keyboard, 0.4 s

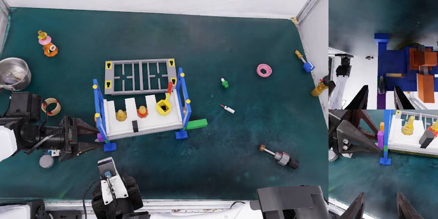R -99 627 114, -31 58 76, 94 6 34, 49. L -154 638 221, 84 52 16, -19 0 98, 35. Camera 724, 4 90 44, 100 -5 0

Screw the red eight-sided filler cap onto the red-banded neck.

L> a3 r11 s1
